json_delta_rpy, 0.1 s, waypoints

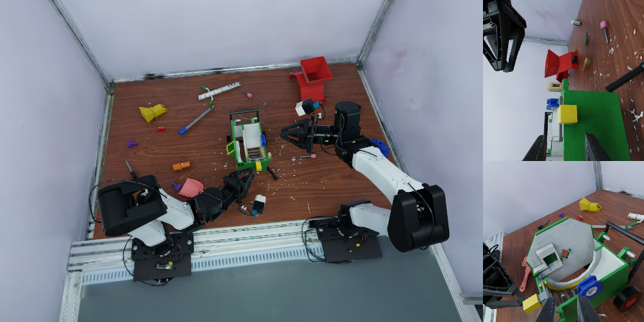R 260 -116 214, 31 92 -23, 88 -37 -31, 16. L 171 1 126, 67 -73 -11, -17 0 -99, 30. Camera -199 45 936, 46 -2 -89, -9 -100 -2

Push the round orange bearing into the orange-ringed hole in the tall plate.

{"right": {"position": {"x": 0.2, "y": 0.8, "z": 0.4}, "rotation": {"roll": -0.2, "pitch": -0.1, "yaw": -0.1}}, "left": {"position": {"x": -3.6, "y": 34.9, "z": -2.3}, "rotation": {"roll": 4.7, "pitch": 10.3, "yaw": 6.9}}}
